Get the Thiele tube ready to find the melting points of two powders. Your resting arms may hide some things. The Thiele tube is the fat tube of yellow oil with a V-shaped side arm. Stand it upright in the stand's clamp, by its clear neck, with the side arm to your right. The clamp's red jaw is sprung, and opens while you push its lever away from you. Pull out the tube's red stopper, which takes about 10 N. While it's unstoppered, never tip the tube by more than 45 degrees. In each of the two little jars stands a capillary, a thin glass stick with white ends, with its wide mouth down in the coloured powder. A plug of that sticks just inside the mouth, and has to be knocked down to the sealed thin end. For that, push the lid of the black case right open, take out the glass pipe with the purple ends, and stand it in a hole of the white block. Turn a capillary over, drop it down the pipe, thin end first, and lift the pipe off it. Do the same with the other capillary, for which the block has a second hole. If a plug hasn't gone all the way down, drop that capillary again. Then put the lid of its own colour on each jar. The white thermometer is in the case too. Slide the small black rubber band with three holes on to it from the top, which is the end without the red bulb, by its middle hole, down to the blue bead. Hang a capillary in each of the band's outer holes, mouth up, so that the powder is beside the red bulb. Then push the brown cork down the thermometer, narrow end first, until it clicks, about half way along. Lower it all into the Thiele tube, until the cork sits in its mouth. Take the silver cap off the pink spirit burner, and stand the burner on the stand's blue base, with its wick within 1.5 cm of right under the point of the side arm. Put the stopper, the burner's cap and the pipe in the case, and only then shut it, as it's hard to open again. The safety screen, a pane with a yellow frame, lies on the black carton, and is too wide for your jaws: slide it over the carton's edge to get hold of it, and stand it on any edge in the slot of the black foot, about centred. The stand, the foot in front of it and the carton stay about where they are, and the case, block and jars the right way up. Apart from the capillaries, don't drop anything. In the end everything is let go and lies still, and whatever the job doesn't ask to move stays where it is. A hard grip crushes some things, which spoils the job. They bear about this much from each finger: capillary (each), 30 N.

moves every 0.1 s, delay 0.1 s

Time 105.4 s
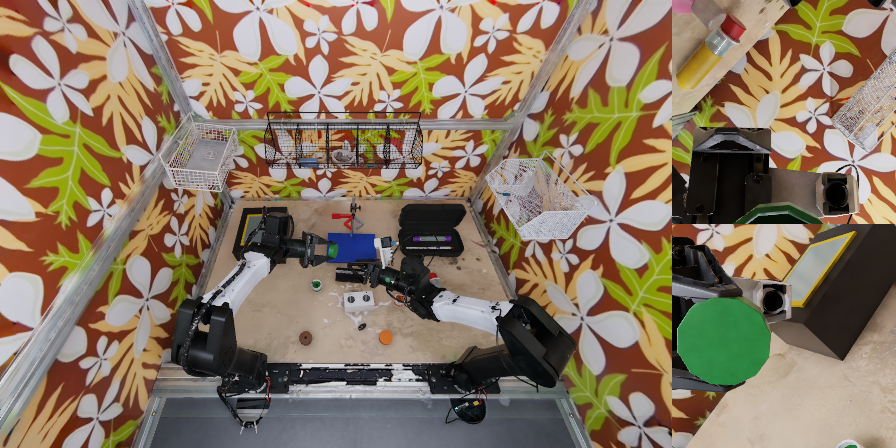C551 R507672356414510550542569559059 L499668360593534512516431571043

R500478502505503510500
R500485501504502507500
R499489500503501506500
R499490500503501505500
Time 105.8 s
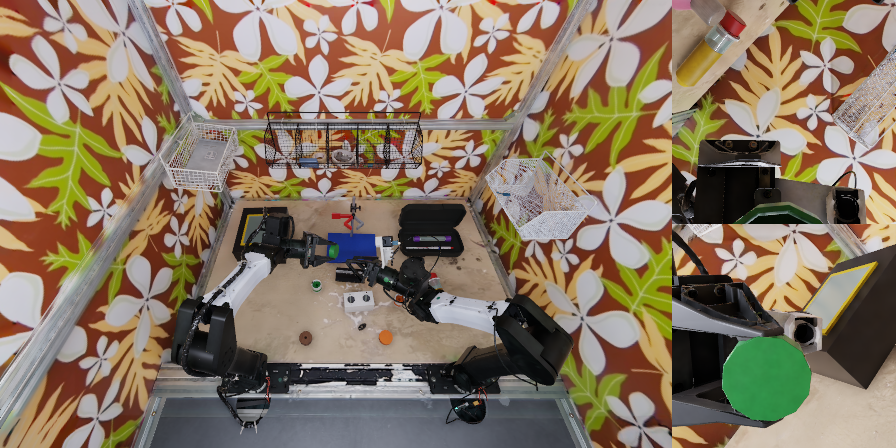C551 R507669357415504552540570559059 L499668360594533512516431571043

R499492499503500504500
R499494498502500503500
R499497498
hold
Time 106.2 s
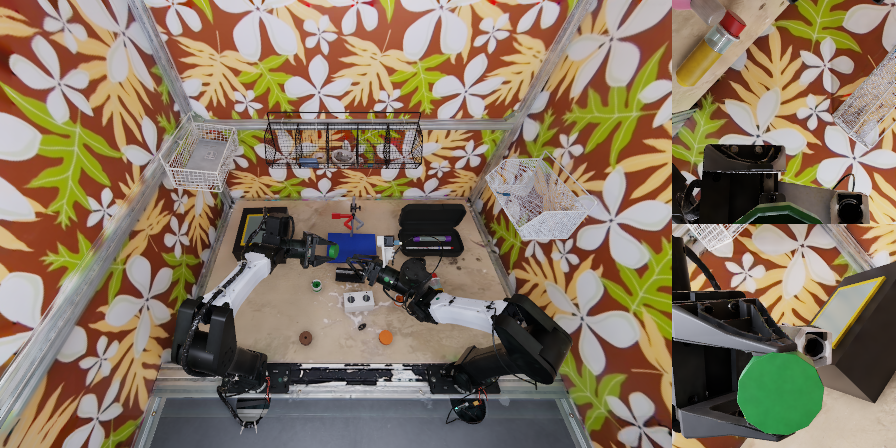C551 R507667357415500553537570561059 L499668360594533512516431571043

hold
hold
hold
R491501505
R483500509
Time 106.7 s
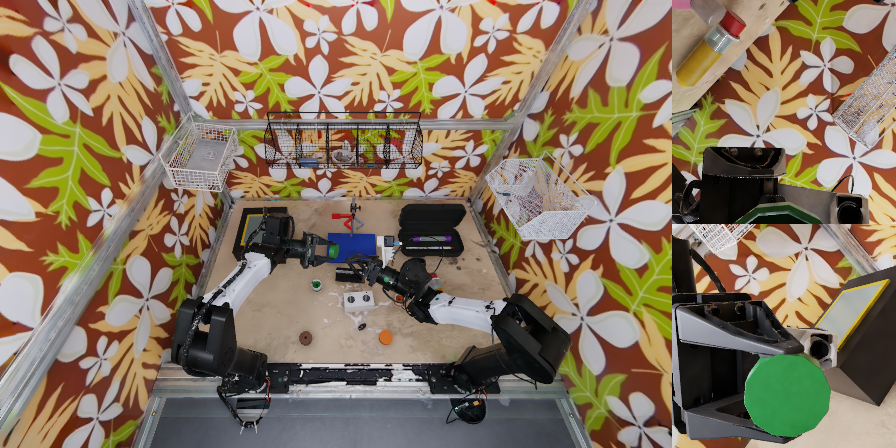C551 R506668357415500553537570560059 L499668360594533512516431571043

R477497512
R477489514
R481487513
R483490513
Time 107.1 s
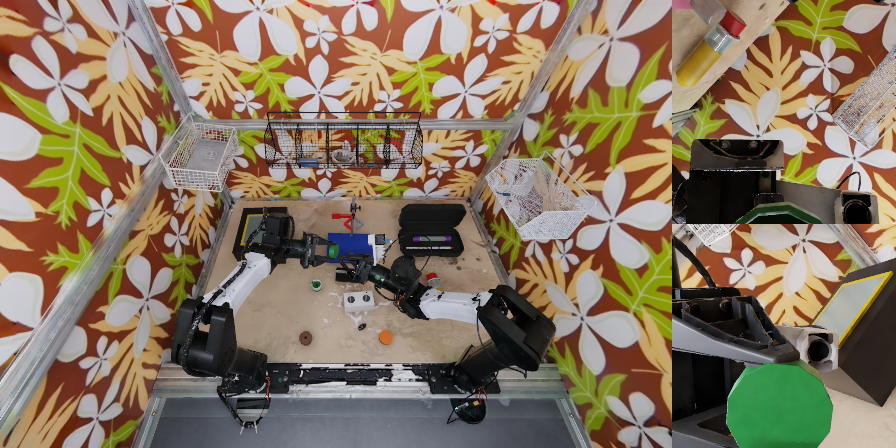C551 R500668360415500552537571560059 L499668360594533512516431571043

R484493512
R484494512
R488494508
R493495505
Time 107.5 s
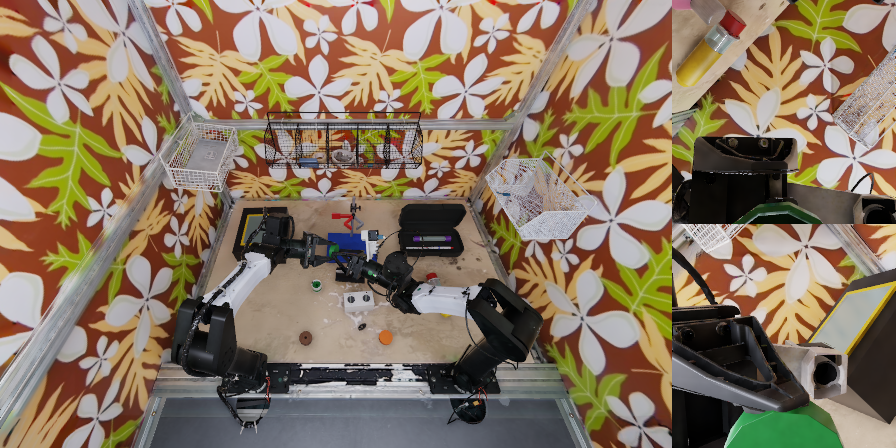C551 R496667363415500552537571561059 L499668360594533512516431571043

R497495503
R497496503
R497496503
R497496503
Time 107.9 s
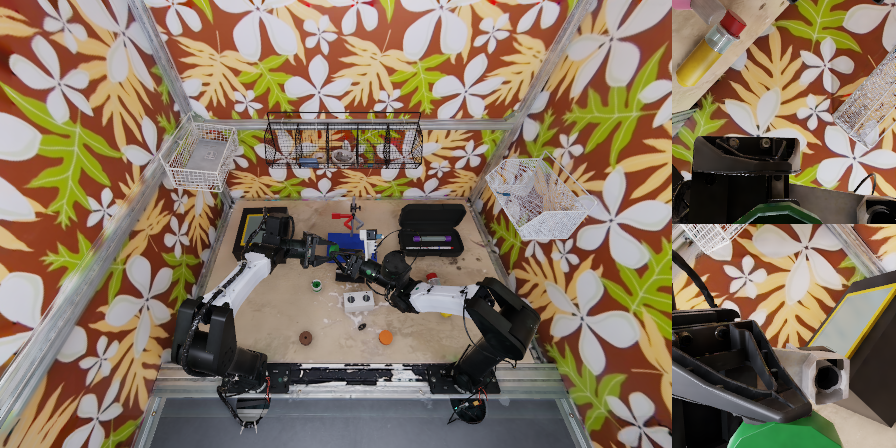C551 R496667363415500553537571560059 L499668360594533512516431571043

R498496503
R499499502
hold
hold
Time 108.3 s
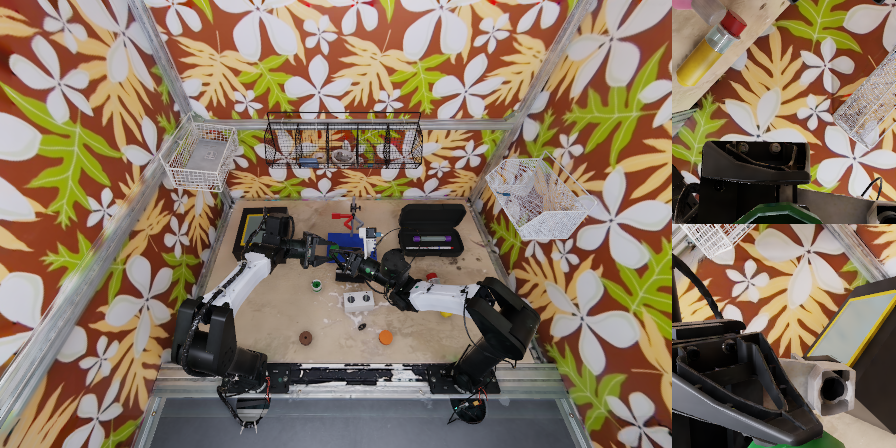C551 R495666363415499553537570561059 L499668360593533512516431571043

hold
hold
R500499500501500499479
R500499500501500499479
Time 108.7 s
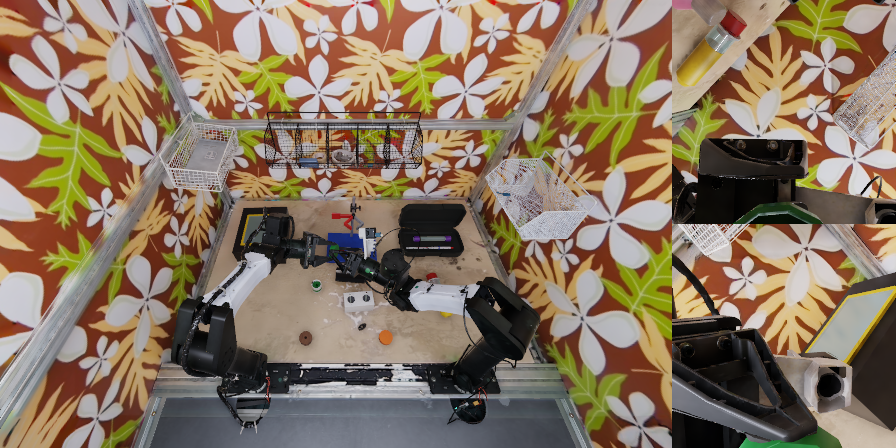C551 R495666364415500553537570560050 L499668360593533512516431571043

R500499500501500500488
R500499500501500500495
R500499500501500500495
R500499500501500500495
R500499500501500500505
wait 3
L500500500500500500517
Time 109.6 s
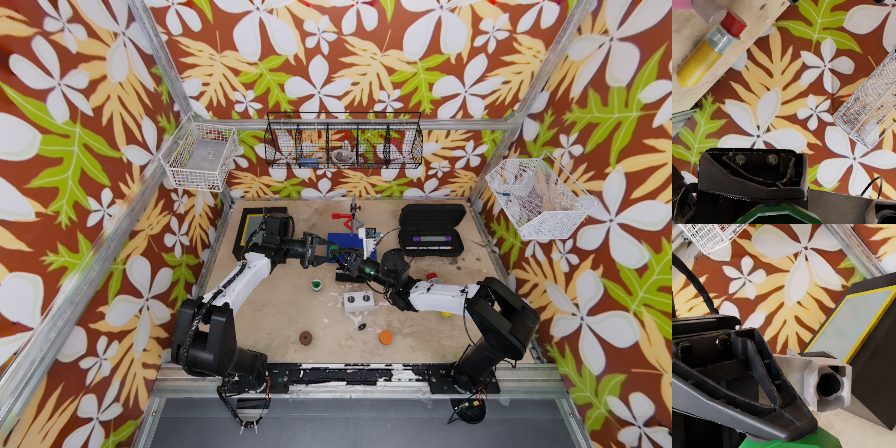C551 R495666364415500553538570560043 L499669360593534512516431571043

L500500500500500500517
L500500500500500500512
hold
hold
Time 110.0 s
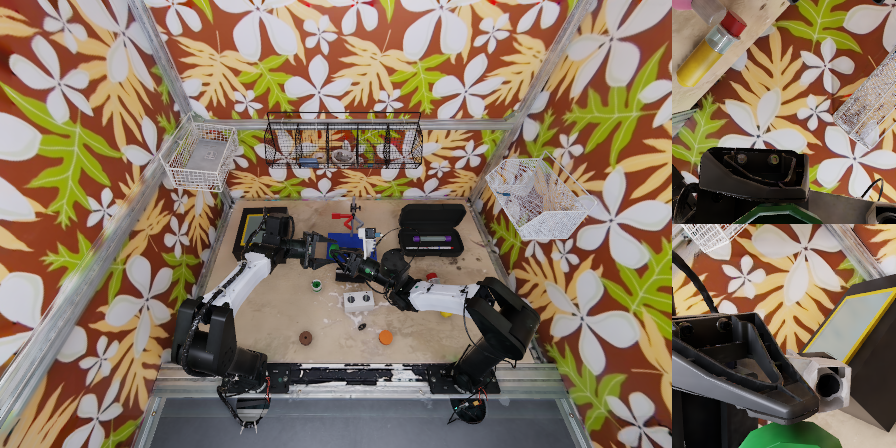C551 R495666363415500553538569562043 L499669360593533512516431571060

hold
L501497498505503499500
L502495495509506498500
L487495497514505502500
L470495501518503505500
R499499498502499499500 L459502509519502515500
R498499496505498497500 L453508517519502523500
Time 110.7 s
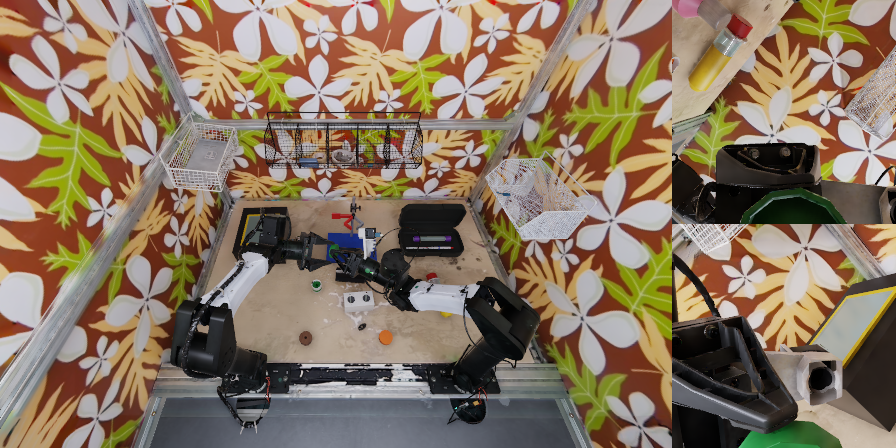C551 R495666363415500553538569561043 L493669360592536514520424562060

R495507496506495489500 L454517523516506533483
R492515497506494481500 L452534527511507541483
R488526498504492471500 L448543528509508546472
R488536498501491465500 L445543527511509549481
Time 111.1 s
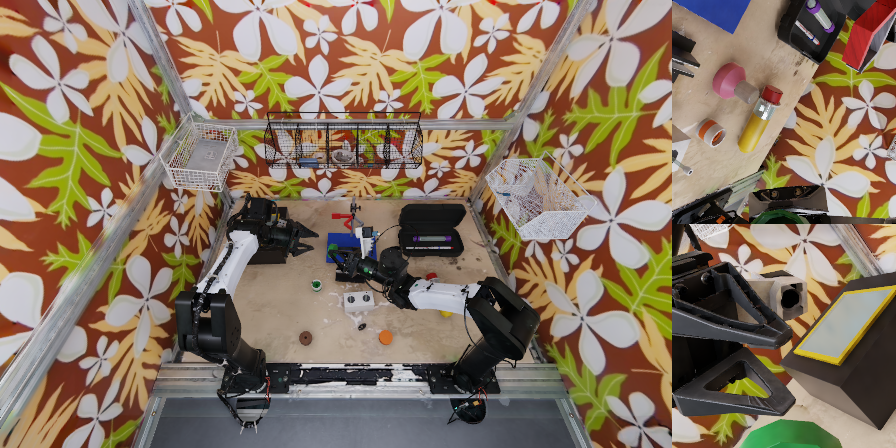C551 R492668365414510550545560566043 L479672372575563520551426544030

R488545496498490459500 L443538528514510550486
R490554493496490456500 L441534532517511550500
R490564490494489453500 L440533537519512550477
R494570488493489451500 L440531540520512551479
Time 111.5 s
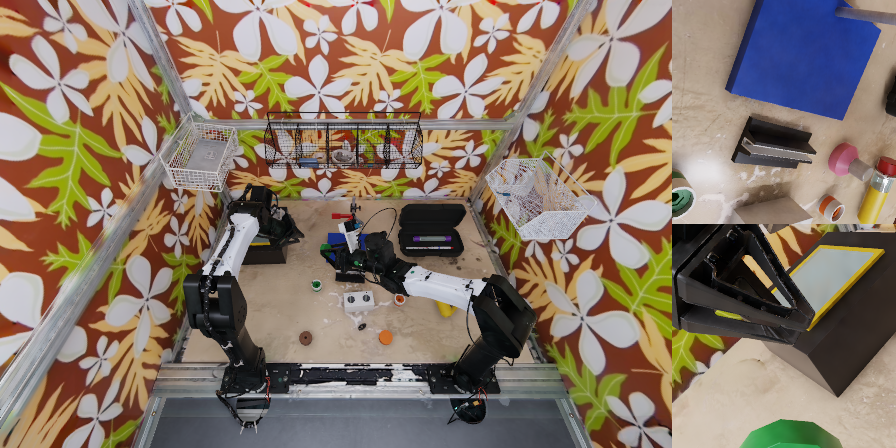C551 R485673366417534544555544570043 L467679380548584527579446528008

R498570487492489450500 L444528544521512548493
R501567486493490450500 L448524548523512546500
R501563481490489452500 L458521547522509537500
R501561476487488454500 L469522543519506530500
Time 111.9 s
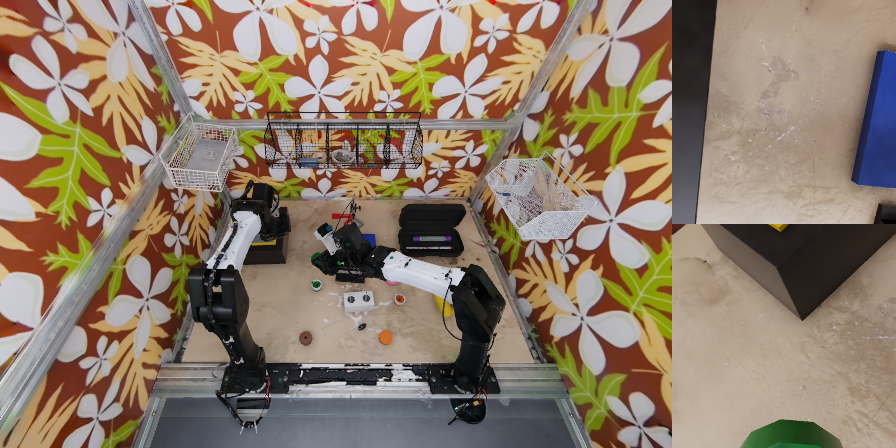C551 R476690365437570533563522575043 L453687392514589544598480509000

R505557476488489456500 L475520537516505524500
R511553477490490457500 L476515534514504522500
R518547480492491461500 L481510525510503516500
R521540482493492466500 L486506519507501512500
